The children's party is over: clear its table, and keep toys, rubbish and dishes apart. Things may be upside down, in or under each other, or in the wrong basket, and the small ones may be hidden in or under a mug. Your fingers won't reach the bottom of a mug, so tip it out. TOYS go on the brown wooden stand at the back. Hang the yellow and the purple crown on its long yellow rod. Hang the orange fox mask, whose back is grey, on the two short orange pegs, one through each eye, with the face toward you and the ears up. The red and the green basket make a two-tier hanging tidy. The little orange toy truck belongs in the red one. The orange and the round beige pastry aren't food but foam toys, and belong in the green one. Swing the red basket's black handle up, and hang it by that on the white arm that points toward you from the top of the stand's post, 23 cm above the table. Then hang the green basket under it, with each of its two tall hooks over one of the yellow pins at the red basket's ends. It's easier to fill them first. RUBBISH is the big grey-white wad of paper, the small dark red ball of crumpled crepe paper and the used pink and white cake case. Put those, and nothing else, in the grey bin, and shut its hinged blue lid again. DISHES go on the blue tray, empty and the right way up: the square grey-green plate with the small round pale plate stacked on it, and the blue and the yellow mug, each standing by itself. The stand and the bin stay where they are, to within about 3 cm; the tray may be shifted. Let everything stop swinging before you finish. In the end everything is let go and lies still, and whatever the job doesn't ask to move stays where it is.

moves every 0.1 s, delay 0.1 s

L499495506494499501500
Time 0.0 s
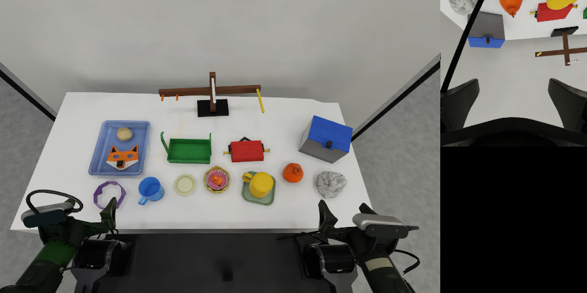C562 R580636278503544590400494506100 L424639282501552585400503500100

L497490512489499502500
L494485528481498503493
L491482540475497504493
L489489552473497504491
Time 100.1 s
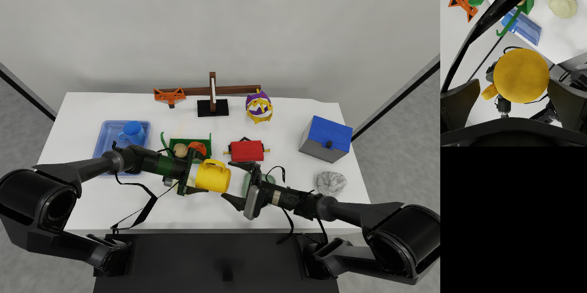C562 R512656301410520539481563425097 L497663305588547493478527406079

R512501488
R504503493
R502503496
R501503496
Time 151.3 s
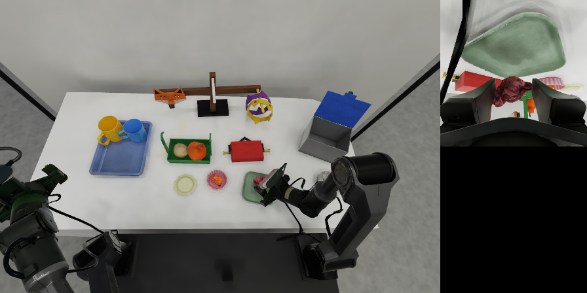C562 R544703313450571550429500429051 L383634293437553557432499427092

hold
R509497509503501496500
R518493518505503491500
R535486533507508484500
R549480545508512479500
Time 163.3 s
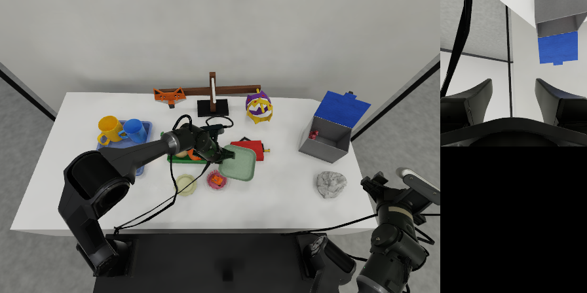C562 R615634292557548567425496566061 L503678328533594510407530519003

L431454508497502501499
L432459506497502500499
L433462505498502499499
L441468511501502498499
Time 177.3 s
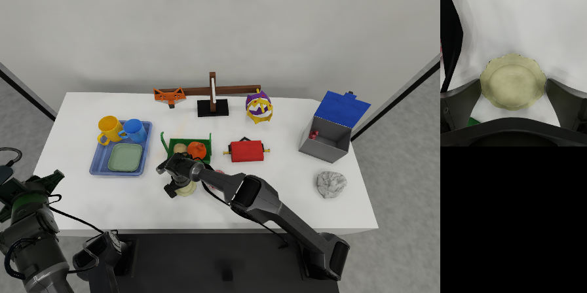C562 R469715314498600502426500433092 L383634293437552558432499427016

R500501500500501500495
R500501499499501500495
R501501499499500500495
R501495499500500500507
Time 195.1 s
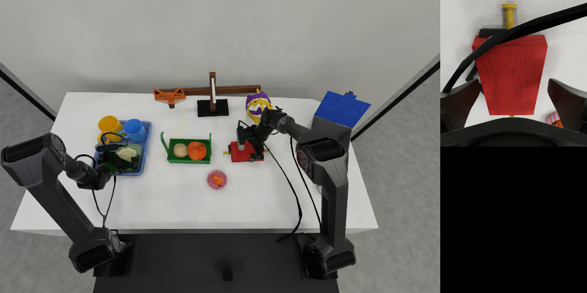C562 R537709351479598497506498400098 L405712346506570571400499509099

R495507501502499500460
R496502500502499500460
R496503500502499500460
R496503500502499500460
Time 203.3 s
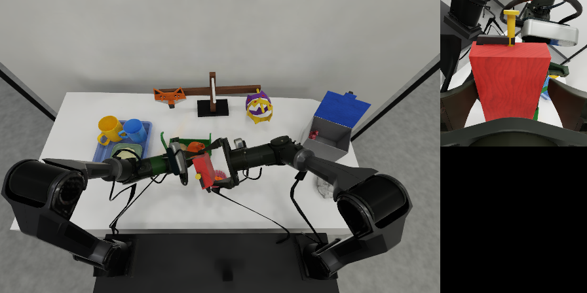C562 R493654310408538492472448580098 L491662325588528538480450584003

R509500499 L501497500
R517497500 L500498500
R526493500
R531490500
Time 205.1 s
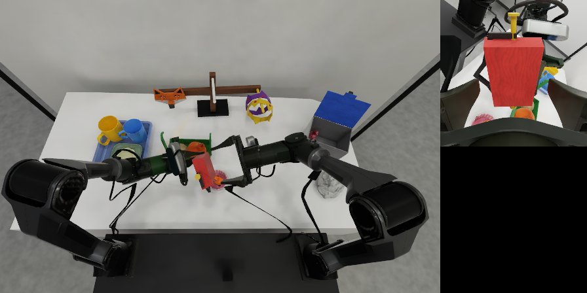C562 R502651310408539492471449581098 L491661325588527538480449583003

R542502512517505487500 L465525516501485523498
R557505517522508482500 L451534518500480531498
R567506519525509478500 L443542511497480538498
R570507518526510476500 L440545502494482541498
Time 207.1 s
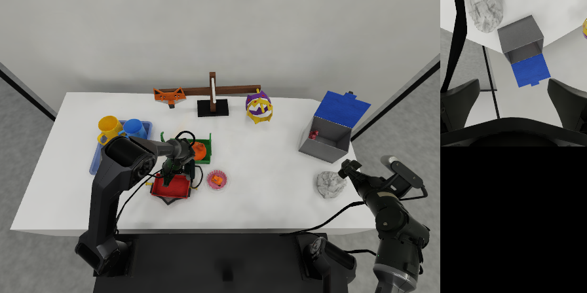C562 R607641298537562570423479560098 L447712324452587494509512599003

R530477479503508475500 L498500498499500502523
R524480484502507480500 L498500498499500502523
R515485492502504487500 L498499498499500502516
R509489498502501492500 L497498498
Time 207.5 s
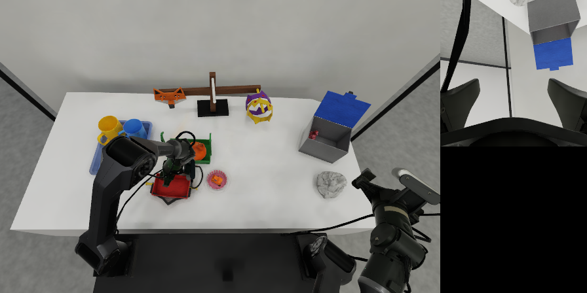C562 R613637292553552566425493566098 L447713324452587494509512599024

R506491502502500495500 L497498498
R505491503502500495500 L497498498
R503491504503500496500 L498498498
R503491504503500497500 L498498499
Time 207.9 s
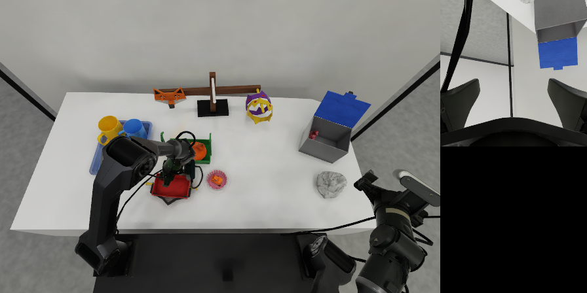C562 R615636291556551565426496567098 L447712323451587493509512599025

R502493503502500498500
R501495502
R501497502
R501497501
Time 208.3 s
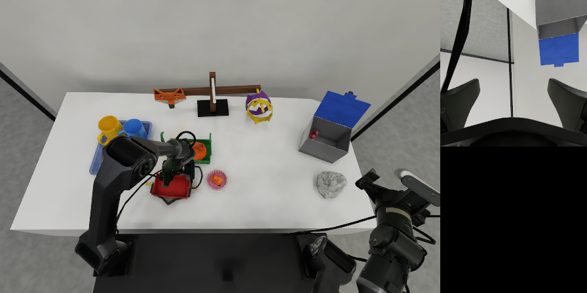C562 R615635291557549566426496567098 L447712323450587493509513599025

R501498501
hold
hold
L506490500
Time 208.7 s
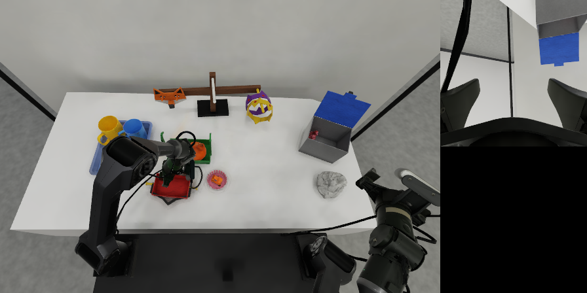C562 R615635292557548566426496567098 L447712323450587493509513599025

L512481500
L523474495500503496500
L531470490499505492500
L541476481498509486508
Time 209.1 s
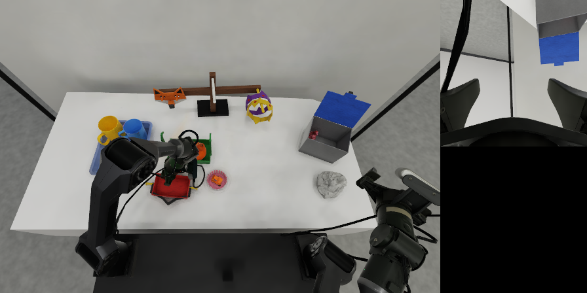C562 R615635292557548566426496567098 L451707323451587495511512599025

L548481473497512481508
L557489476497513478510
L565495483497513476507
L573499496499512476509
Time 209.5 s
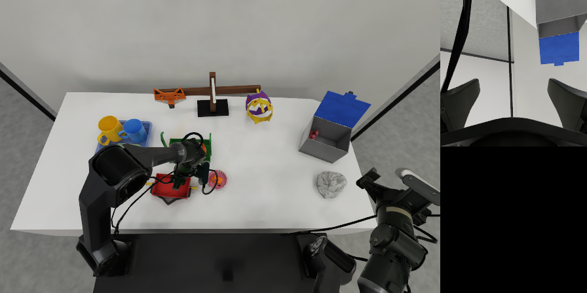C562 R615635292557548566426496567098 L466701316467594497525512596037

L580500507501511476506
L576502513502509479500
L567504512501507483500
L551504509500505487500
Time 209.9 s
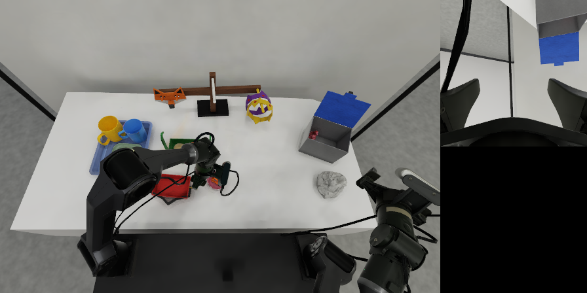C562 R615635292557548566426496567098 L490701318489599499539505592043

L540503506500504489500
L525502504501503493500
L515501502501501495500
L509500502501500497500
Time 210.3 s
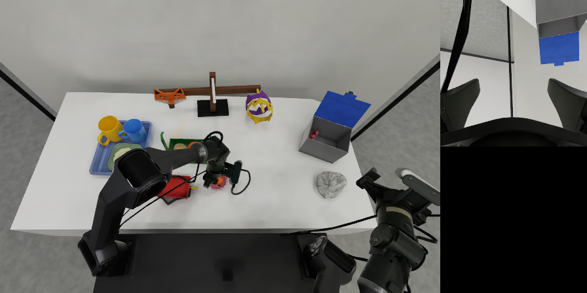C562 R615635292557548566426496567098 L500703319496600499543503590043

L507499502501500497500
L506499502501500497500
L506499502501500497500
L505500502
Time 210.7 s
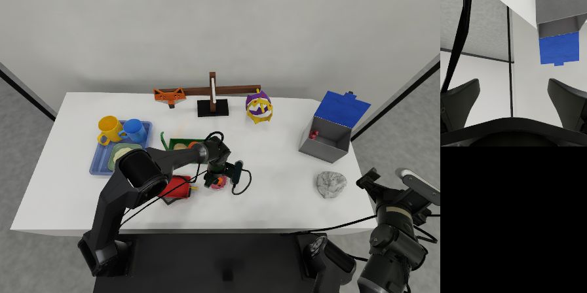C562 R615635292557548566426496567098 L501703319497600499543502590043

L504499501
L502499501
hold
hold
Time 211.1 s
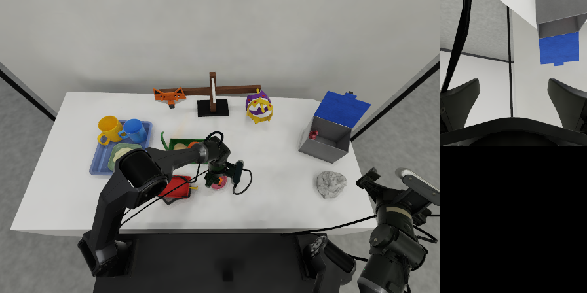C562 R615635292557548566426496567098 L502703320499600500543501590043

hold
L501512500
L501525500
L501530500
L499530499
L497519498499500501460
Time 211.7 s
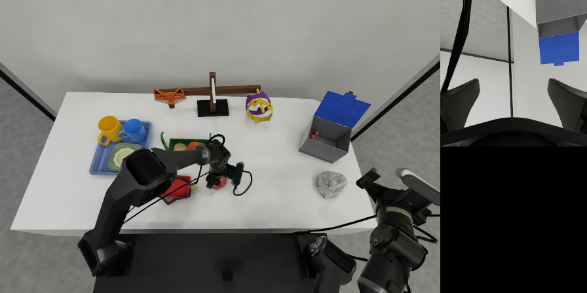C562 R615635292557548566426496567098 L503709320500600500543500590043

L496510498499500501460
L496505498499500501472
L496506498499499501475
L495506498499499501475
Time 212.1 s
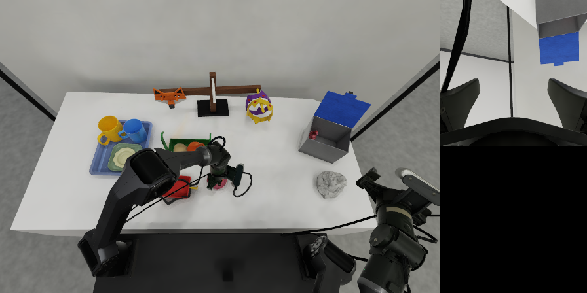C562 R615635292557548566426496567098 L503711320500600500544500590026

L495506498499499501475
L496497498
L496488498
L496480497
L496472498
L497476498
L497484498
L498490499
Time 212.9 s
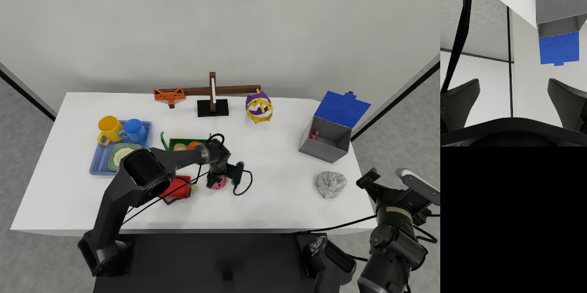C562 R615635292557548566426496567098 L503706320501600500543499590026

L498492499
L498492499
L499493500
L500495500
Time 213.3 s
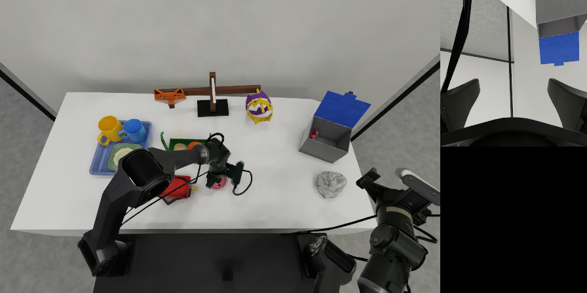C562 R615635292557548566426496567098 L502705320500600500543500590026

L501497500
hold
hold
hold
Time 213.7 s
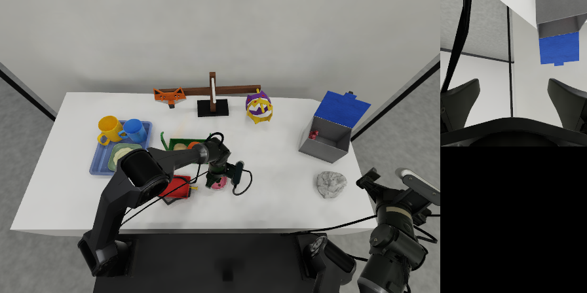C562 R615635292557548566426496567098 L502704319499600499543501590026

L488495503501502500490
L475490504501503500490
L451486503500505501490
L432484503500507501490
L423491497501509501490
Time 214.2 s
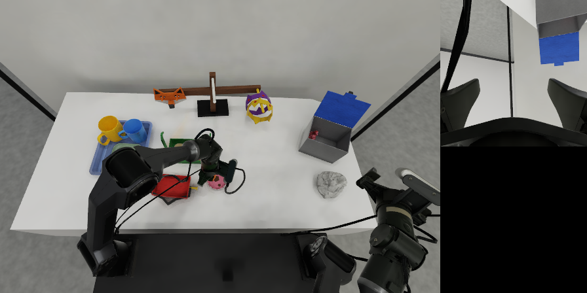C562 R615635292557548566426496567098 L493699320499600499546501589026

L423498491501510501490
L433508485501509501490
L441514483501509501490
L456521485502507500490
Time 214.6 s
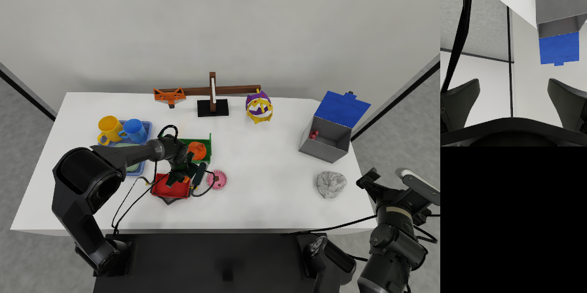C562 R615635292557548566426496567098 L468697316499600497552503585026

L467526488502507500490
L481529493502505500490
L490531496501503500490
L495528497
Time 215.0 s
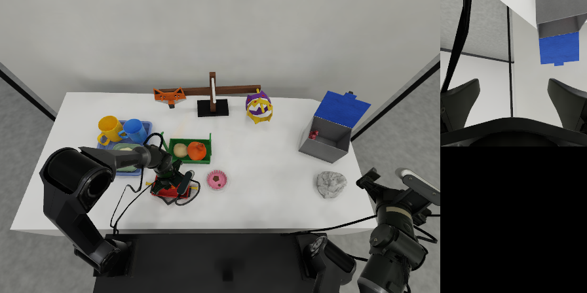C562 R615635292557548566426496567098 L459704313500600499556501583026

L496523497
L496515497
L496510497
L496507496500502501515
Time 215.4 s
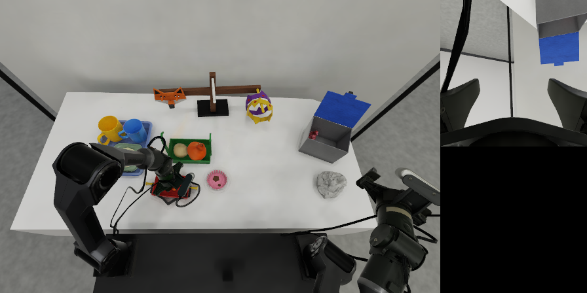C562 R615635292557548566426496567098 L459709313500600500556500583026

L495507496499502501515
L495506496499502501512
L496506495
L497505496
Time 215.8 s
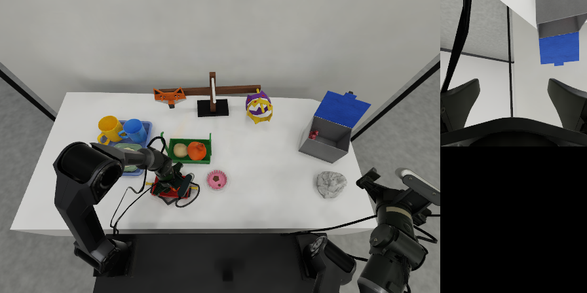C562 R615635292557548566426496567098 L458710312500600499557501582039

L498503498
L499502499
hold
hold
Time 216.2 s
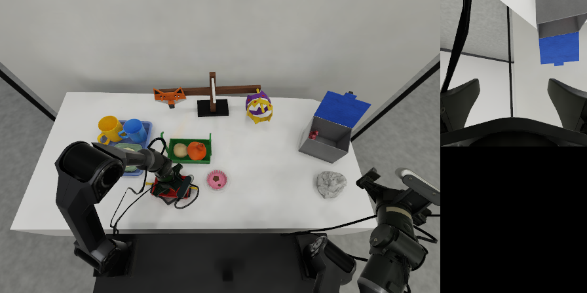C562 R615635292557548566426496567098 L458711312500600499558501582039

hold
hold
L500489498500498501500
L500479496
L500473489499493504500
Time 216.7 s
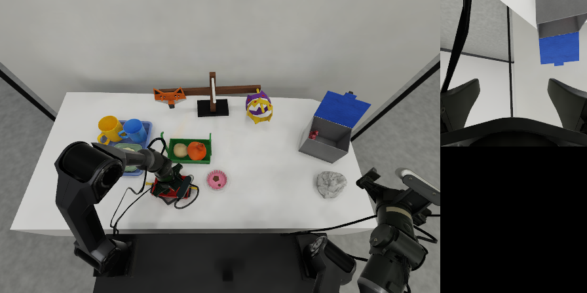C562 R615635292557548566426496567098 L458710312500600500558500582039

L499473481498488508500
L496481470499478514506
L493489464502471519506
L489494464511464522508
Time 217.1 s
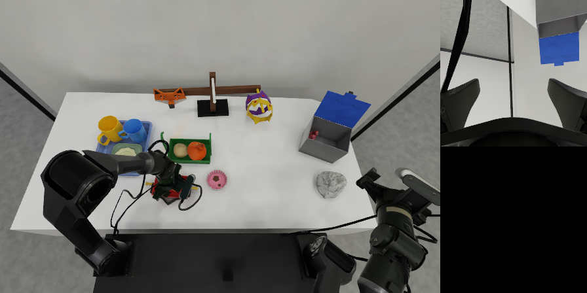C562 R615635292557548566426496567098 L458703306490599499545506589043

L486496467519460523505
L487494476531458518507
L488493484539459514505
L494492493545463505505
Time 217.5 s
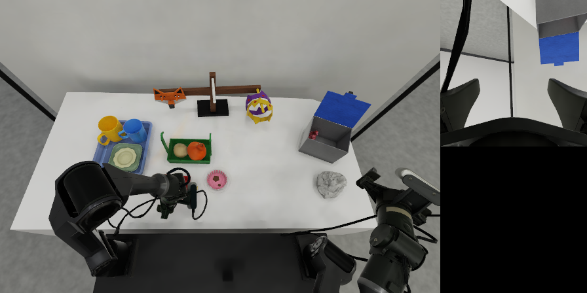C562 R615635292557548566426496567098 L454702296465593512506490599052

L499490498548467497500
L504493500544474490500
L507497501539479486500
L506501499529485487500
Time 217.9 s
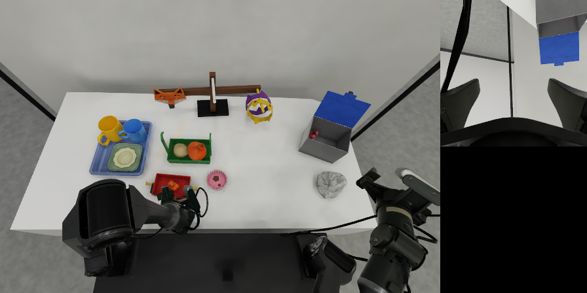C562 R615635292557548566426496567098 L455700294459581542475446580055

L505504498522489489500
L502502500513494494500
L499499501508496498500
L498497502504498500500
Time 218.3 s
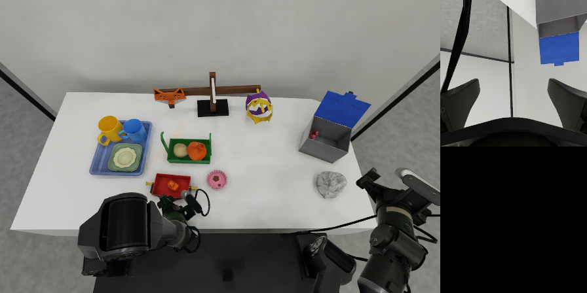C562 R615635292557548566426496567098 L457702293463575554460434564055

L498496502503499500500
L498496503503499500500
L498496503503499501500
L499497502
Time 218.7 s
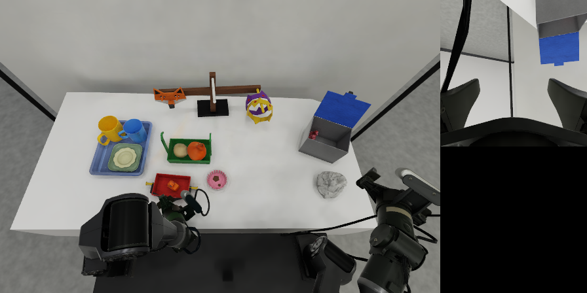C562 R615635292557548566426496567098 L457702293463575555459434563055

L500498501
hold
hold
hold
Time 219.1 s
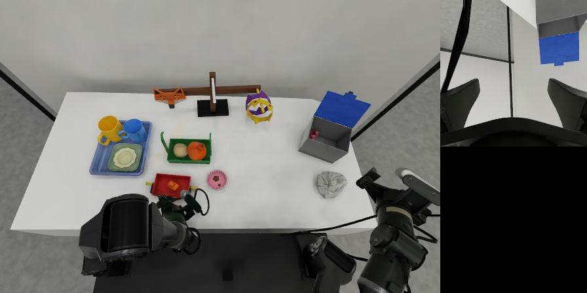C562 R615635292557548566426496567098 L456701294462573556460432561055

hold
L497506504
L495513509
L494518513
L495521515
L497515515
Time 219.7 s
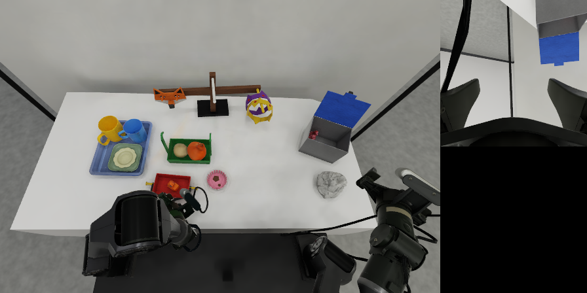C562 R615635292557548566426496567098 L455705297461572557461431560055

L499507514
L501494509
L502485504
L503477504
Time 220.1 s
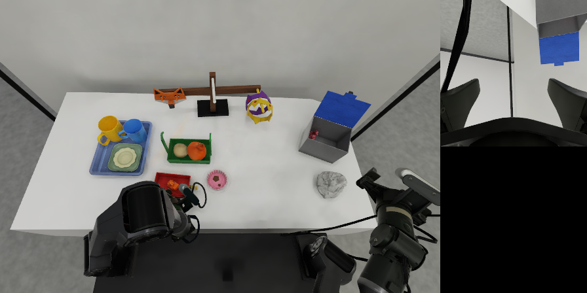C562 R615635292557548566426496567098 L454705301462573557460432561055

L501474505
L500473510
L499473513
L500475518
